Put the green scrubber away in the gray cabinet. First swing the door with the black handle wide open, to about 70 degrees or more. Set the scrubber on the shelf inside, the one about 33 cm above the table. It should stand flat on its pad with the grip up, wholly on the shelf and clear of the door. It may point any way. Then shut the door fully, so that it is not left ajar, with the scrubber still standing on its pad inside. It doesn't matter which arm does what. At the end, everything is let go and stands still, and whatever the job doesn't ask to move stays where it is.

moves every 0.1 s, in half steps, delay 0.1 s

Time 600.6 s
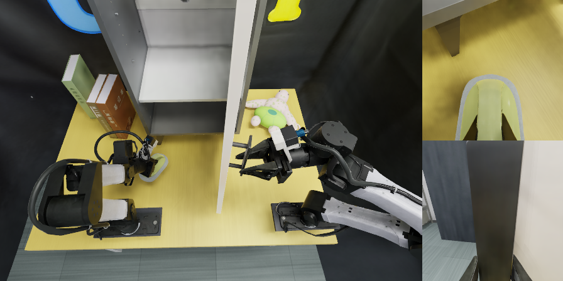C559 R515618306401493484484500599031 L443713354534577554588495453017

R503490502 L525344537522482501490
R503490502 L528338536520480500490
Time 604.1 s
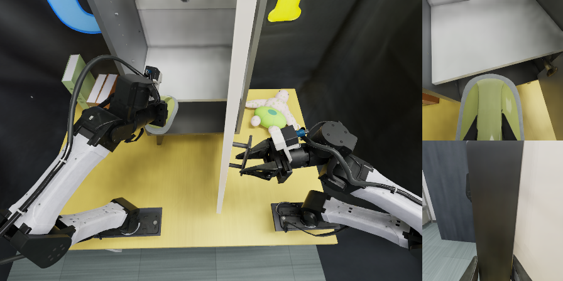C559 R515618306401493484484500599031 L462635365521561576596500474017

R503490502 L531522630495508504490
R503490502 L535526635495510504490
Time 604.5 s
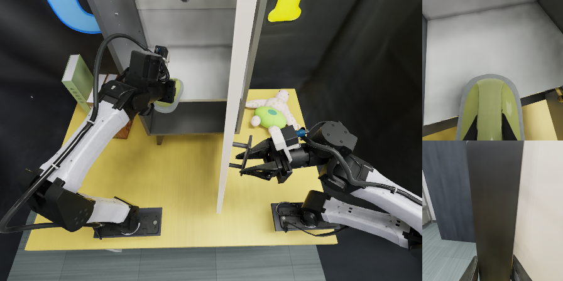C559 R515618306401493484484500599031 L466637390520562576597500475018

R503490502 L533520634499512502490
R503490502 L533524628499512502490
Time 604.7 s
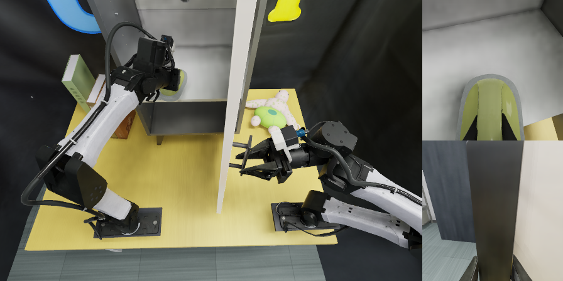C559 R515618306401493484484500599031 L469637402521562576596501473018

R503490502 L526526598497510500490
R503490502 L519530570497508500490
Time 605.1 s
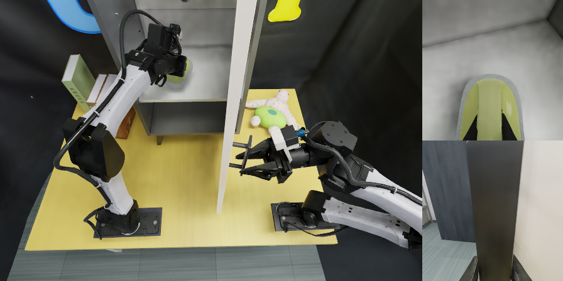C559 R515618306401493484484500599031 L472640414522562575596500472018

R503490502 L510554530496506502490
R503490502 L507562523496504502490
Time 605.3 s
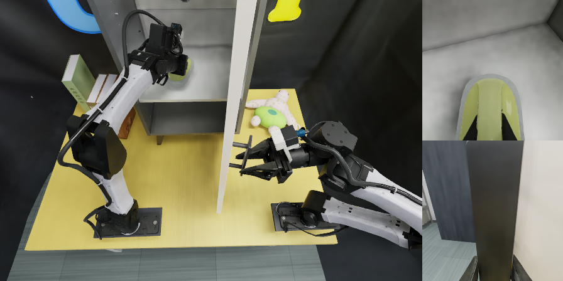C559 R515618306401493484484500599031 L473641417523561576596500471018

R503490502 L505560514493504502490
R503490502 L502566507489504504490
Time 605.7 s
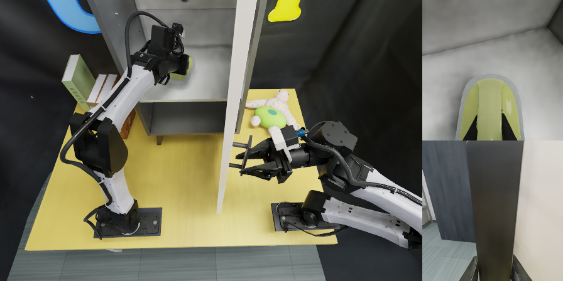C559 R515618306401493484484500599031 L473642419524558578596500471018

R503490502 L500560500488504506530
R503490502 L502554501489504504530
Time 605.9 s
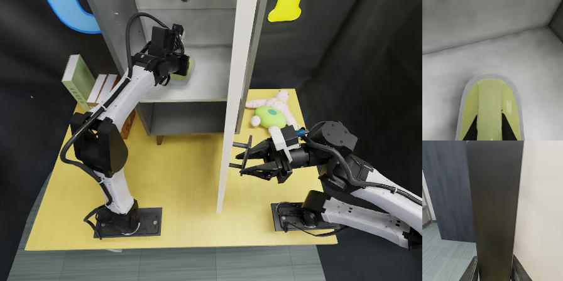C559 R515618306401493484484500599031 L473643419524559577596500471021

R503490502 L500554503489504504521
R503490502 L502554501489504504500
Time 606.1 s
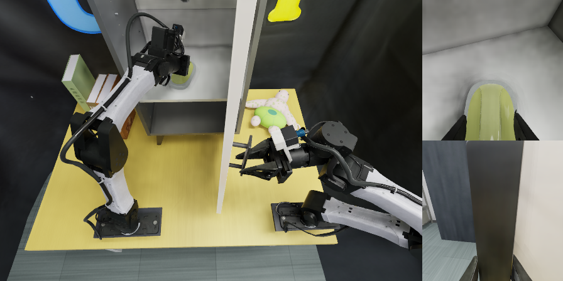C559 R515618306401493484484500599031 L473643419524559577596500470046

R503490502 L500548500489504504500
R503490502 L500532500493502502500
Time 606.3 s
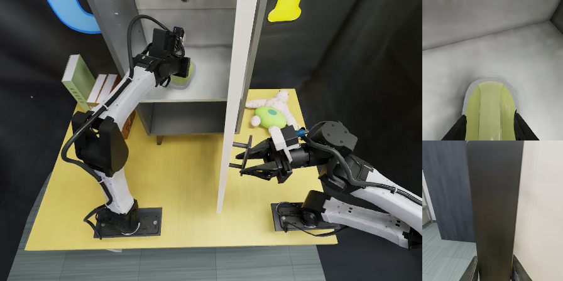C559 R515618306401493484484500599031 L474648419524562575595501470046

R503490502 L500514500
R503490502
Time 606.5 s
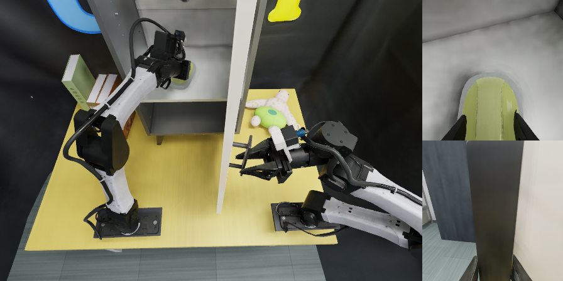C559 R515618306401493484484500599031 L473649419524563574595501469046

R503490502
R503490502
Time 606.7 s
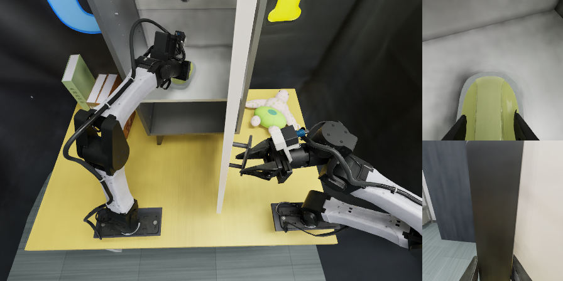C559 R515618306401493485484500599031 L474649419524563574595501469046

R503490502
R503490502
R503490502
R503490502
R503490502 L496484489
R503490502 L493470480
R503490502 L483440447500500500509
R503490502 L473406414503500500509
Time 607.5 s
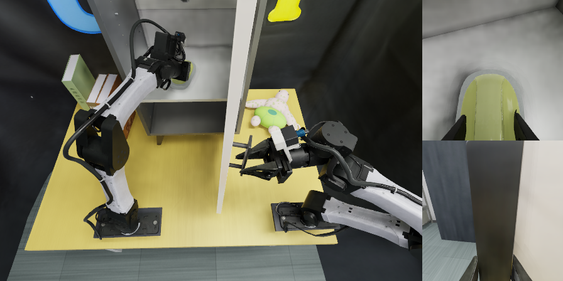C559 R515618306401493485484500599031 L473650417523566572595501469051

R503490502 L464394379507498498512
R503490502 L462398360514496495508
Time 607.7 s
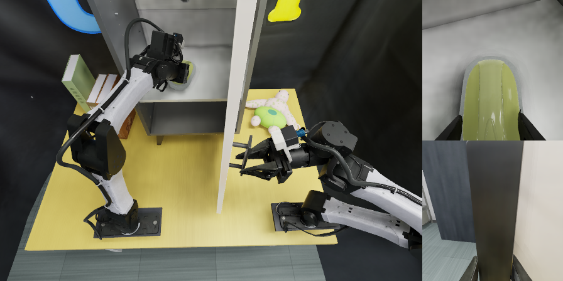C559 R515618306401493485484500599031 L471646411523567571595501469057

R503490502 L459424347510496497509
R503490502 L458448344506494499506
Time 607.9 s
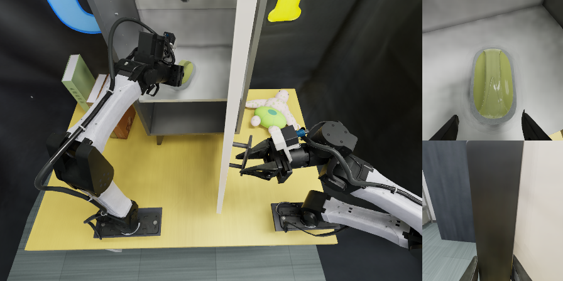C559 R515618306401493485484500599031 L467639399523564573595501469064

R503490502 L466462360504494498507
R503490502 L468466374504494498505
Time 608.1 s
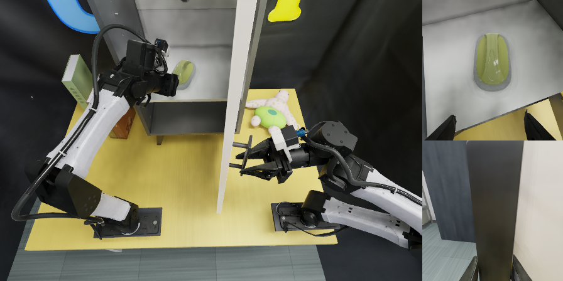C559 R515618306401493485484500599031 L463635387523564573595501469069

R503490502 L474472409504492498500
R503490502 L482480435504494498500
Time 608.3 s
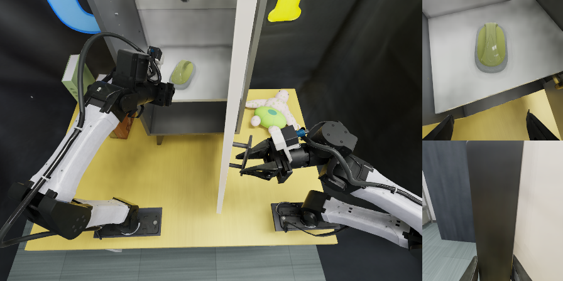C559 R515618306401493485484500599031 L460632375523563574595501470072

R503490502 L491490465501494498500
R503490502 L493496480
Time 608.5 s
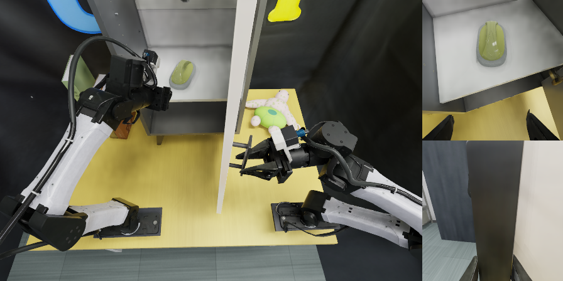C559 R515618306401493485484500599031 L460631373523562575596501470072

R503490502 L497496488
R503490502 L497494488
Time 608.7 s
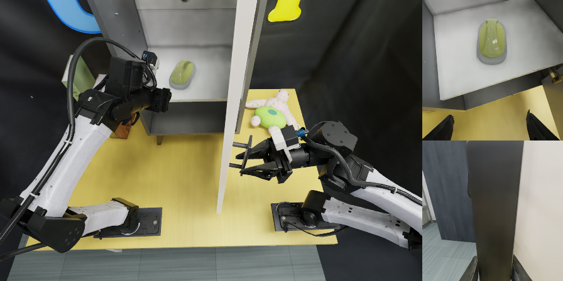C559 R515618306401493485484500599031 L459632372522563575596501471072

R503490502 L497494488
R503490502 L499494489
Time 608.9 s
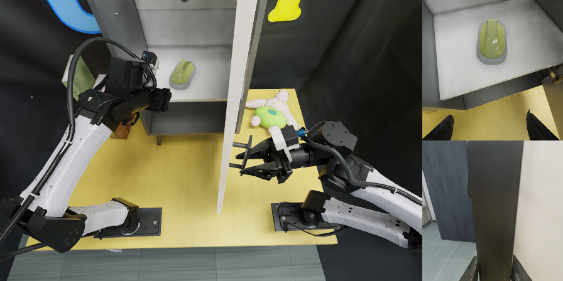C559 R515618306401493485484500599031 L459632372522563574596501471072

R503490502 L497492490
R503490502 L498492493
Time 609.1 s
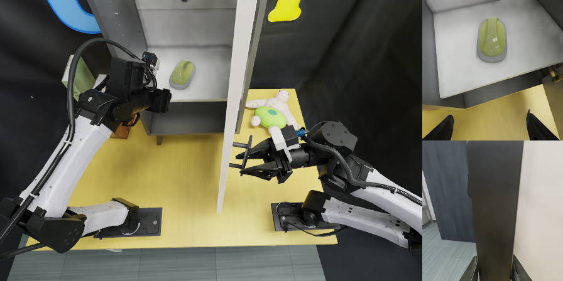C559 R515618306401493485484500599031 L459632371521563574596501472072

R503490502 L498494496
R503490502
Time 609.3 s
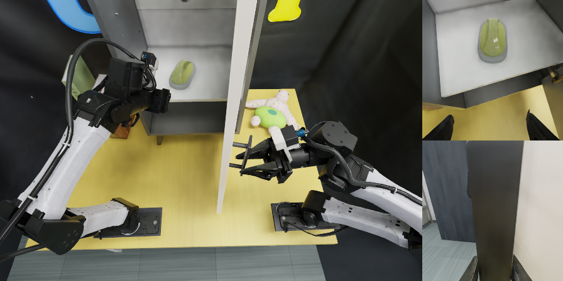C559 R515618306401493485485500599031 L459631371521563575596501472072

R503490502
R503490502
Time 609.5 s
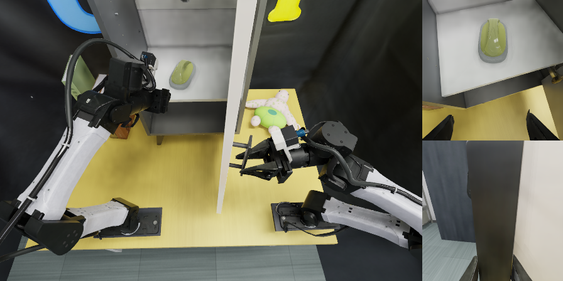C559 R515618306401493485485500599031 L459631371521563575596501473072

R492490504498506503490 L489502491
R481490505498510503490 L478502483
R451492515498522503490 L448508460
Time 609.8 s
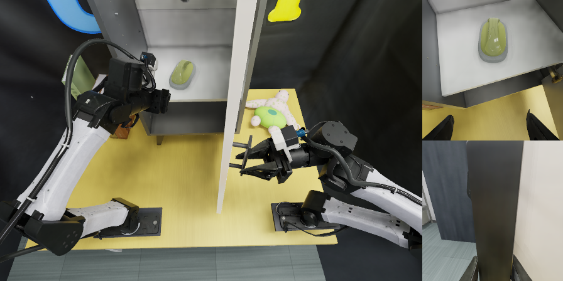C559 R515618306401493485485500599031 L459631370521563575596501473072

R426492521499532502490 L424512442
R399490533499542502490 L405514430
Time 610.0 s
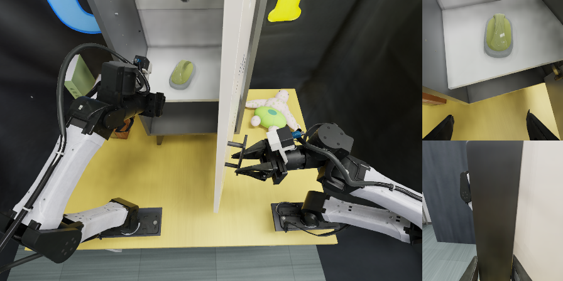C559 R511618306401492490490500600031 L453632366519563575597500476072

R383488544502548501490 L402510427503510500500
R373490557500552500490 L399512440492504501508
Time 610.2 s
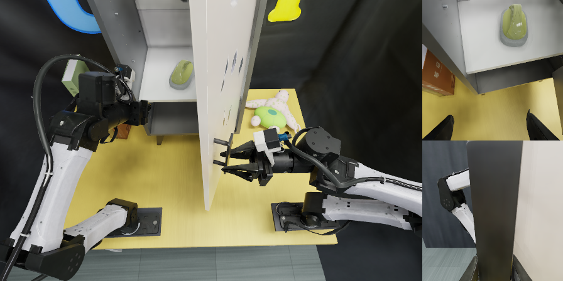C559 R503618308400492500500500600031 L442633360515563576598500480072

R373490567500554500490 L403512453483500502508
R378490573500554500490 L404500477480496503510
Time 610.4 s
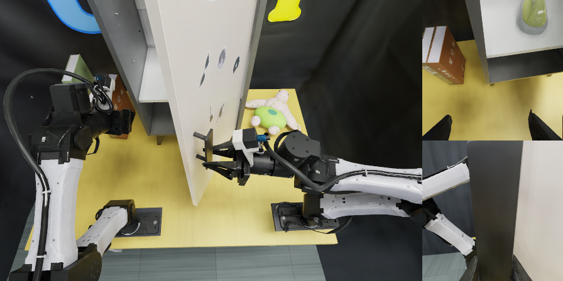C559 R490618313402492517517500599031 L428636351509569571599499489080

R383496579501554498490 L400482496485492503507
R392496588501554498490 L412476506488492506508
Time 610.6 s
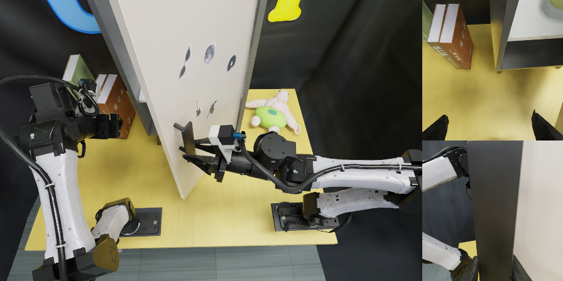C559 R480618318405492530530500595031 L419637349504575566600498497086

R396496596501556498490 L424478507491494505505
R404498603502556497490 L448480508495498506500
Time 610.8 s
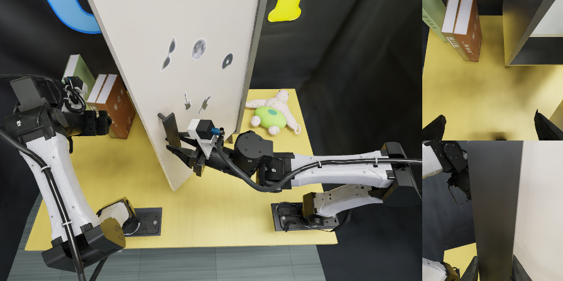C559 R473618323408492539539500592031 L413637349502579562600498501090

R410498610502556497490 L463478509501500506500
R419498615504554498490 L481480508
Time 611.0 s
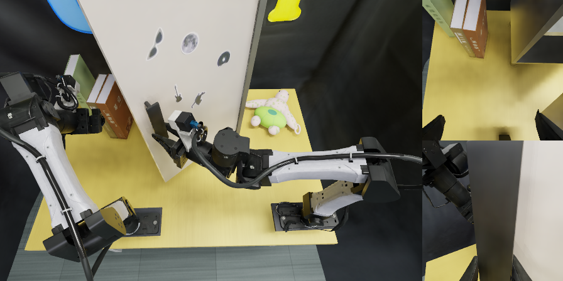C559 R464618331415493552552500585031 L409637349499580559600499503091

R426498620504554498490 L488484509
R437500625504554498490 L494486508504504501500
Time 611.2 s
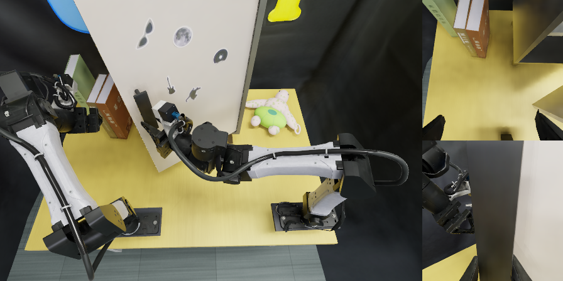C559 R457618340423493563563500577031 L408636349499581559600499503091

R444500629504554498490 L495486506
R455500624504550495490 L495486506
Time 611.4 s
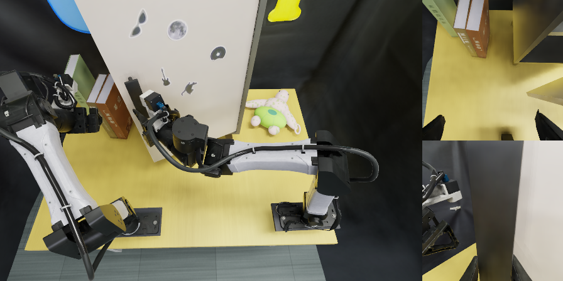C559 R452618350432493573574500568031 L408636349499581559600499503091

R466500620504548495490 L494484508504504501500
R477500606504542495490 L497488508
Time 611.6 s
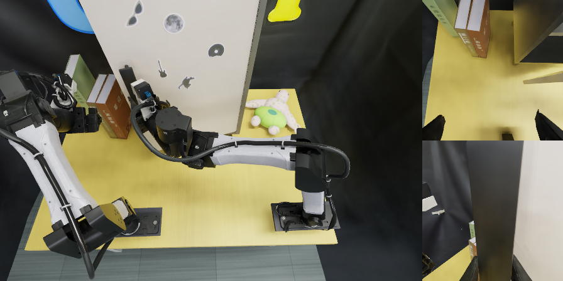C559 R447618360443492582582500557031 L407636349498581559600500503091

R483502595504538495490 L501494506
R490502578504532495490 L503496502
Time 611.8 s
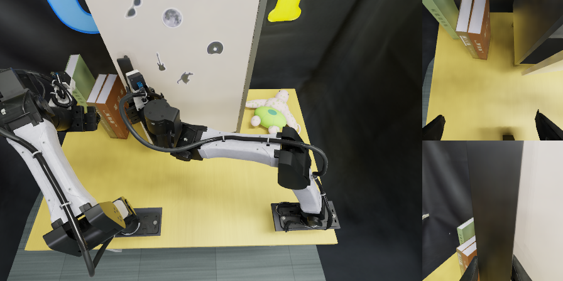C559 R445618368452493587587500548031 L407635350499580560600500502091

R494502566504526495490
R499502547502520494490
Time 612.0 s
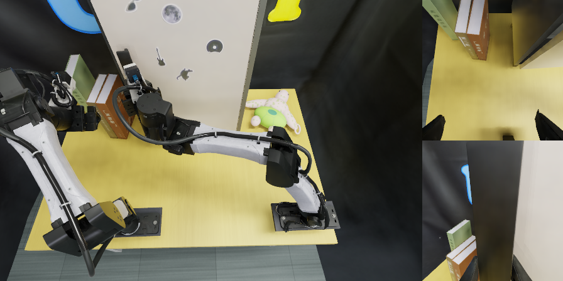C559 R444618374458492591591500542031 L407635350499580560600500501091

R500504536502516494490
R502504524504510495490
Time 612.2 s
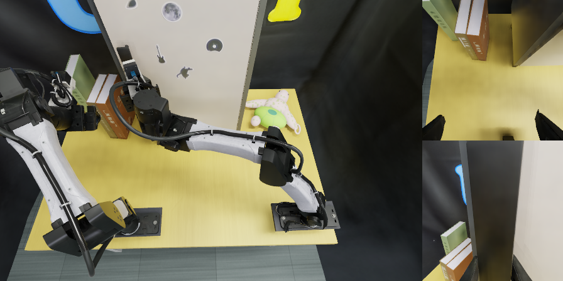C559 R444618377462492592592500538031 L407634350499580561600500501091

R502504517502508494490
R502504514502508494490
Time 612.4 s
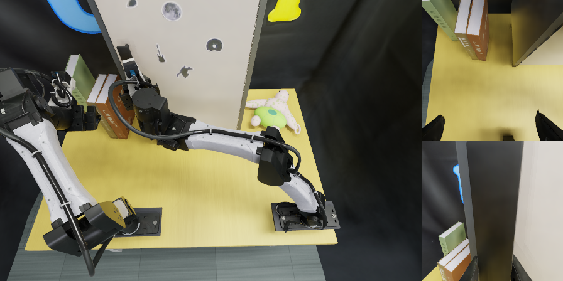C559 R443618378463492592593500538031 L407634350500580560600500501091

R502504514502508494490
R501504511502506494490
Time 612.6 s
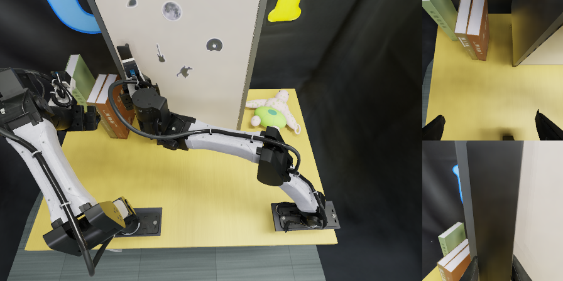C559 R443618378463492593593500537031 L407634350500580560600500501091

R501504511502506494490
R501504511502506494490
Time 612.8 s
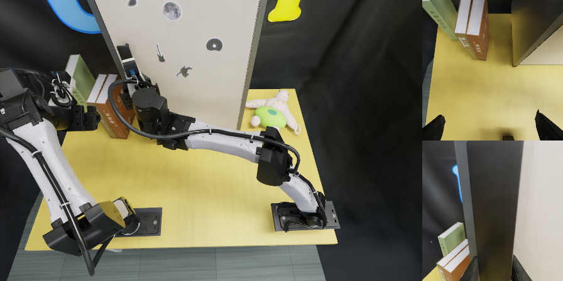C559 R443618378463492593593500537031 L407634350500580560600500501091

R503502510504506495490
R501504508504502495526
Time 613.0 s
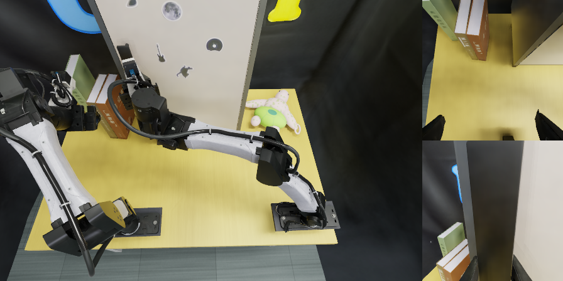C559 R443618378464492593593500537031 L407634350500580560600500501091

R501504508504500495526
R501506506502500494521
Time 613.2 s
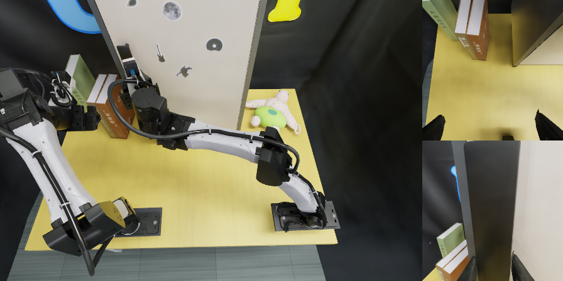C559 R446616380468490594595502533055 L407634350500580560600500501091

R484518488501492488500
R484518485500492490500
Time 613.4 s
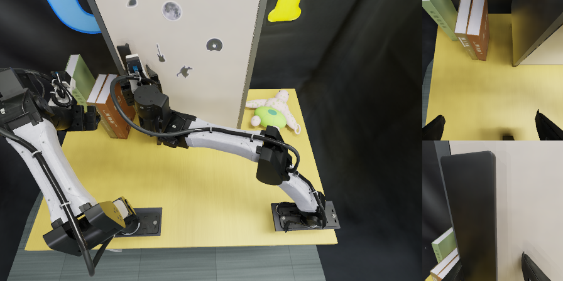C559 R446616380468490594595502532055 L407634350500580560600500501091

R483518482500492490500
R489516471500492490500
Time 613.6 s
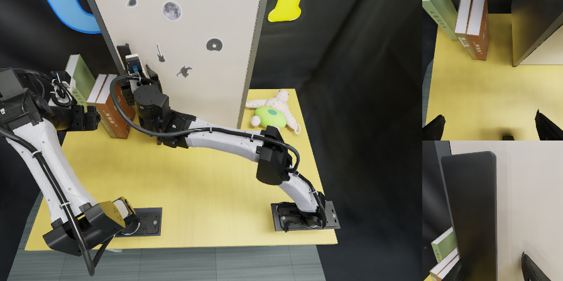C559 R446616380468490594595501532055 L407634350500580560600500501091

R493516460500492490500
R506516426500492490511
R521510400500492490511
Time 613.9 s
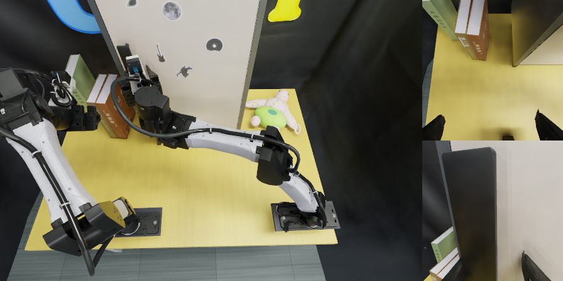C559 R447617380469490594595501532058 L407634350500580560600500501091

R521500387499490492511
R518492388500488493506
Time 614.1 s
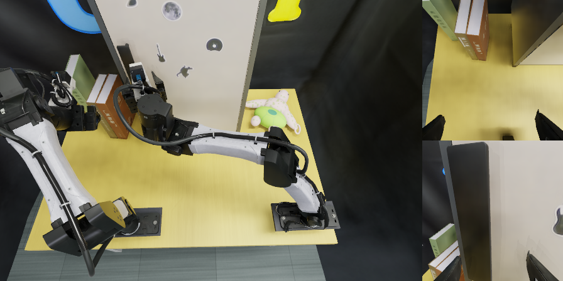C559 R450617374470491595595501530067 L407634350500580560600500501091

R510498412500486493505
R498512433501486488500
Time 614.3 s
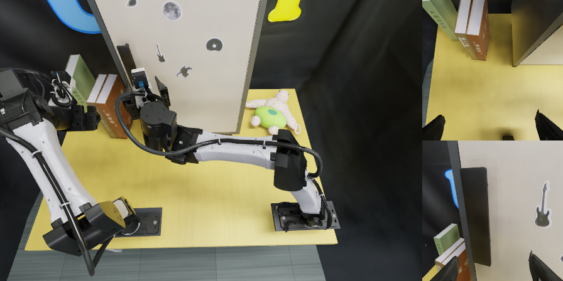C559 R453614367471491595596502529072 L407634350500580560600500501091

R488520453501486488500
R481522463501484488500
